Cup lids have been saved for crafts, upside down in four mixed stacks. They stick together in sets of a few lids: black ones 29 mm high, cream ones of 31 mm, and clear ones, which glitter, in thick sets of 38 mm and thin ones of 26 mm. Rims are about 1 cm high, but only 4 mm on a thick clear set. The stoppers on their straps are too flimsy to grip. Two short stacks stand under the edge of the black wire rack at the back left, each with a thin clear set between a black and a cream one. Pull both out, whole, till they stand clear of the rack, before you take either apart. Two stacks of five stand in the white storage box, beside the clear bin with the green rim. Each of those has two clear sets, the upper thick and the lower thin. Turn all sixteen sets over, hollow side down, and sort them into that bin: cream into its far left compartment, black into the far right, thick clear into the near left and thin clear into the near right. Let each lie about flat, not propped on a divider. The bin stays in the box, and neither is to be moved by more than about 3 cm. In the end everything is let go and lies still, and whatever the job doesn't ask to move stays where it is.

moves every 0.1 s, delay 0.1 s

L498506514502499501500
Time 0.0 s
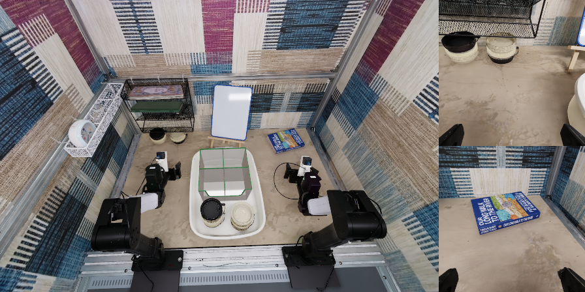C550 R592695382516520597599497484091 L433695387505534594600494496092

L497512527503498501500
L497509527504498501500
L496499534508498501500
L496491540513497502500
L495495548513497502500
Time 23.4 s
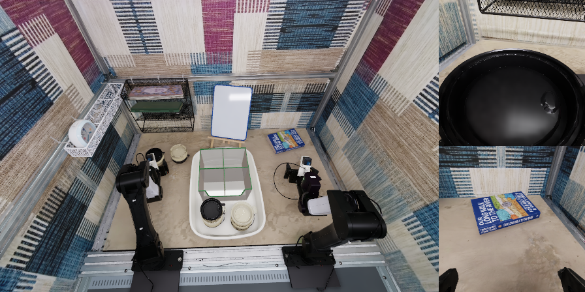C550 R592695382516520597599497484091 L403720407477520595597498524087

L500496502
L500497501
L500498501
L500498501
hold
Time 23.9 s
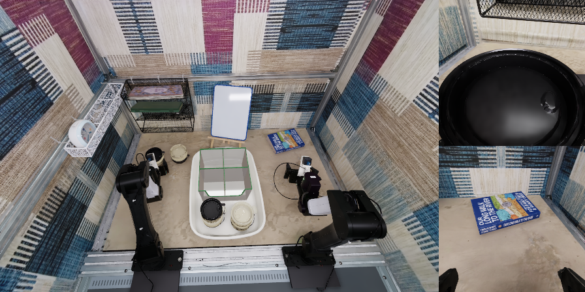C550 R592695381516520597599497484091 L403719407476520595597499524087

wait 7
L500499501500500499514
L500499501500500499506
L500500500500500499505
hold
L500504499
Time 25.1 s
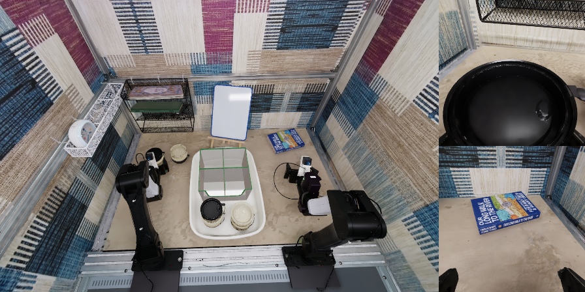C550 R592695381516520597599497484091 L403717408477518596597499524092

L500505498
L503503486
L506502475
L509497463498499499500
L509488460
L507468469494499499500
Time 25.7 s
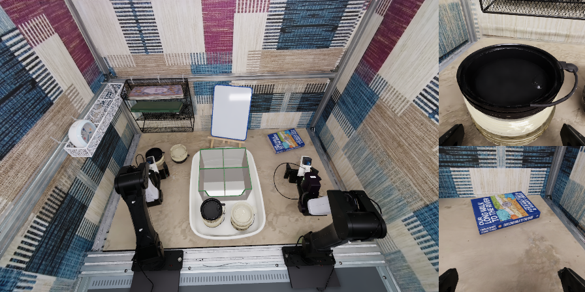C550 R592695381516520597599497484091 L405719399477522595597499524092

L504453479488499497500
L502447489481499495500
L501461491473498493500
L497494492463496490460
L493518490456494487460
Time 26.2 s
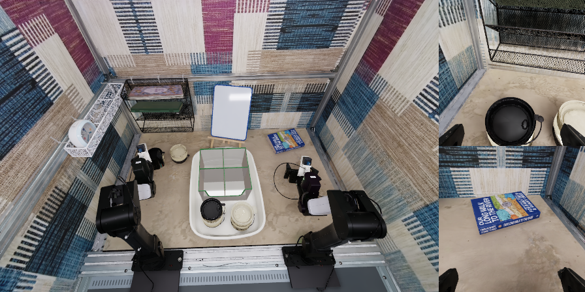C550 R592695381516520597599497484091 L406682397477524594597498524074

L490532488454493486460
L487532487456491487472
L485532488459491488481
L484536490460490488495
L483544490460490488500
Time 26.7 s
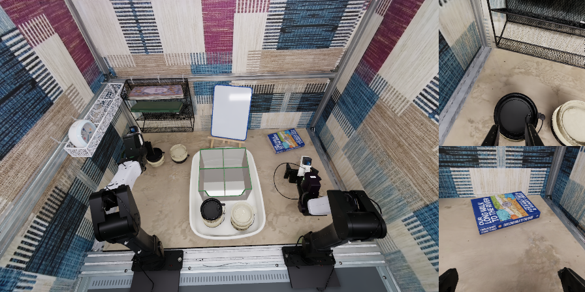C550 R592695381516520597599497484091 L400678401476558578595496532026

L483546489462491489500
L488542487469493491500
L492541485475494494500
L496538485480496496500
L496533490485497497500
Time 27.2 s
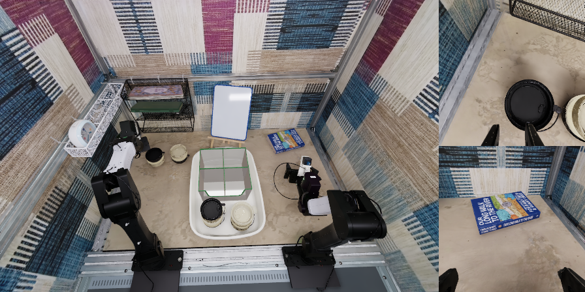C550 R592695381516520597599497484091 L396685402478579557592497539026

L495529494488497498500
L495526496490497498500
L495524497490497499500
L495524498491497499500
L495523497491497499500
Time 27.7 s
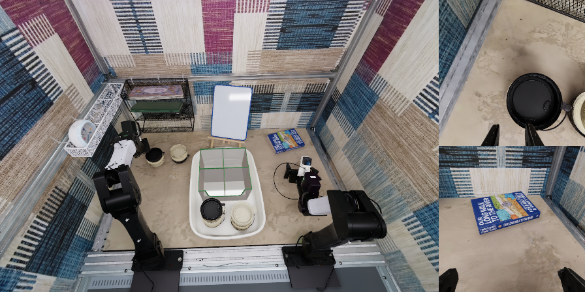C550 R592695381516520597599497484091 L395689402479583552592498540026

L496521495492498499500
L496518494492498500500
L497517494493498500500
L497516495493498500500
L497517495493498500500
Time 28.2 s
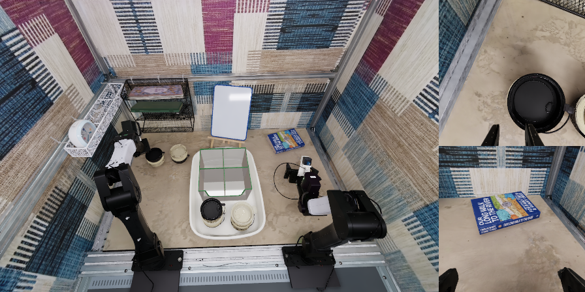C550 R592695381516520597599497484091 L394691402479584550591498541026

L498515495494498500500
L499510495496499500500
L500504497
hold
hold
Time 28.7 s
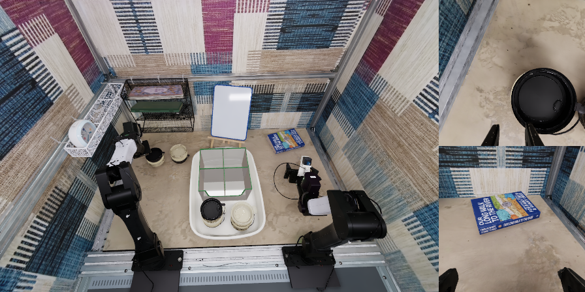C550 R592695381516520597599497484091 L394694401479586546591500542026

hold
L498510505
L496520510
L493531514
L492536517
L492531516
L494525514
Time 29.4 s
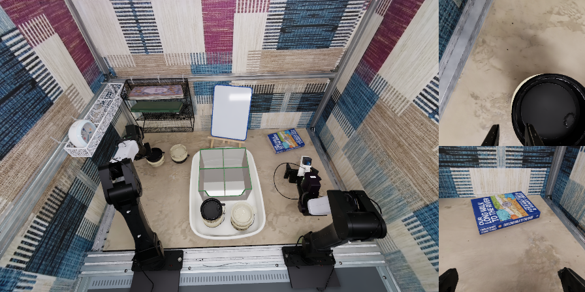C550 R592695381516520597599497484091 L392705404479588543591501542026

L496514510
L498507506
L499504503
L499504502
L499504501
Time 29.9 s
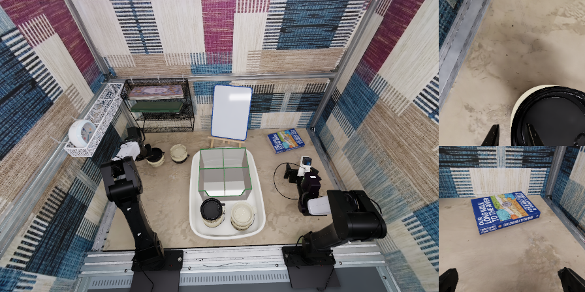C550 R592695381516520597599497484091 L391708407478586545590500543026

L499504501
L500504500
L501503501
R497494498497496501500 L501502501500501499475
R494488496495491501500 L501501501500501499475
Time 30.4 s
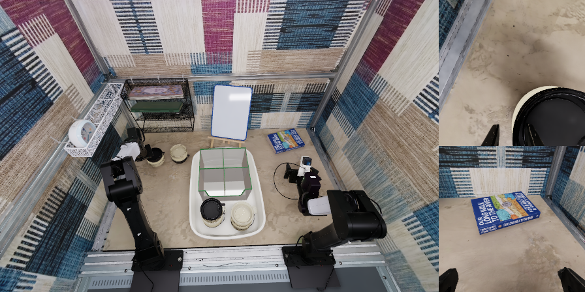C550 R592696381516521596599497484091 L391708407478586546590500543010

R487480496493488502500 L501497501500501500491
R483477497492486502500 L500494502
R477484497488484502500 L500489502
R474491495485484501500 L500483503
R472493494484484501500 L500475503
